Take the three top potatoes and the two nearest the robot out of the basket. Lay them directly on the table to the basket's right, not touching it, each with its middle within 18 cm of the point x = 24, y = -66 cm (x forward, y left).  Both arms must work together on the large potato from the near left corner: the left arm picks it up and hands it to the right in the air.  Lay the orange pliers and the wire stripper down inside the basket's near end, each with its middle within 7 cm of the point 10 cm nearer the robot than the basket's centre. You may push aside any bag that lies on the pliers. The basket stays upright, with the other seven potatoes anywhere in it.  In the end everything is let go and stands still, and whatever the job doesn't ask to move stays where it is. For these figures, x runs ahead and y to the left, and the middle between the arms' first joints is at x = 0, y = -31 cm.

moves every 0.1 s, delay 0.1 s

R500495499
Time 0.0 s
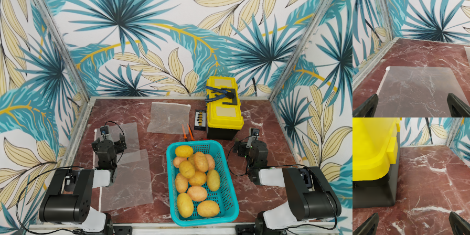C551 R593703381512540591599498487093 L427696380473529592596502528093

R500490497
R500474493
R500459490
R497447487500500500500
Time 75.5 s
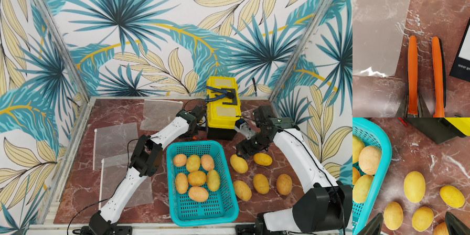C551 R580683355488597521586500551082 L520723402499593537598493520011

L495415509510500492490
L497392515517500488490
L499384506518503488490
L502372498519506488490
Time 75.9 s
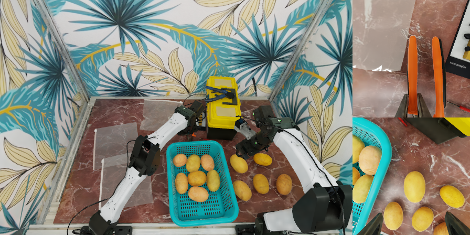C551 R580683355488597521586500551082 L519714402501593537598491520011

R500494503501499501485 L506385474512517494490
R499488507503498501485 L508404454505527501490
R498470516507494502492 L512429436499536507490
R498453525511491504500 L515446425496541509490
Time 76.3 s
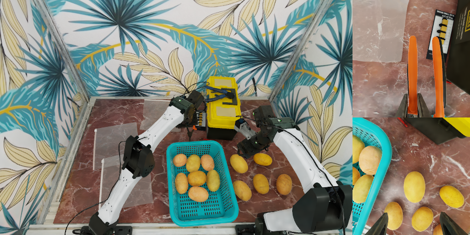C551 R580681356487596523586499552068 L520692393508592538600491500011

R496444541516487506500 L513455423498542506490
R494446550517483508500 L509458427502540502490
R492464562516479509500 L510457427506543496490
R491479572517478510500 L517453430510546490490
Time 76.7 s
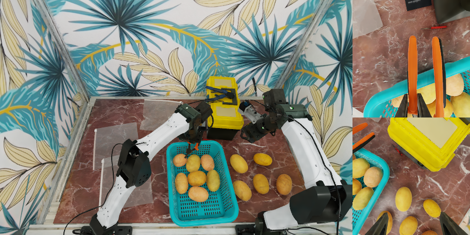C551 R580664369481590538581492559068 L522692370508597522593500464011

R490493579517477511500 L524453427511549487490
R489497585519477512500 L528456425511551487490
R489495589521477513500 L528460424510551487490
R488492590522476514500 L525464422509551487490
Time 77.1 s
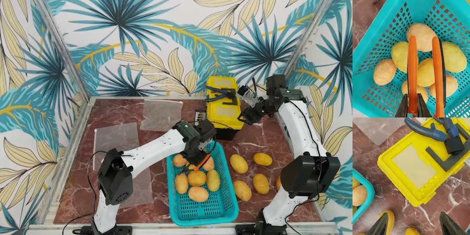C551 R579664393465583544570491571068 L526689344519597515566499425011

R489491582521477514500 L522471424508549488490
R489492573519479514500 L520476425507547487490
R489495557518481512500 L518487442506536487490
R489496545517483511500 L515497458505526487490
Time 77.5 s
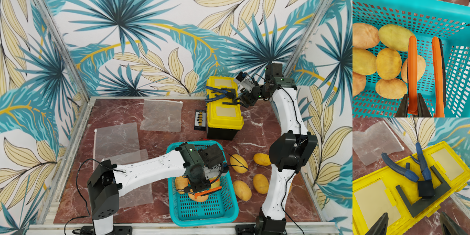C551 R578664423447566552556481581068 L532691315526597502517498401011

R490499529515486508500 L513496480504515487490
R492498522514488506500 L513490493504508486490
R495497513510492505500 L515477500504504485490
R497499510507494504500 L515471501504502485490
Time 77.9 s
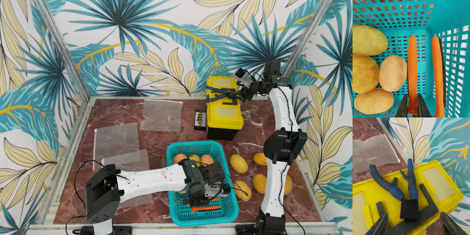C551 R576663429439558554549475583068 L531699309525597499505498400011

R498501508504496503500 L513468502503501486490
R499503506502497503500 L510469501503501488490
R499504505502497503500 L508469500502501489490
R499504504501497503500 L507469500502501489490
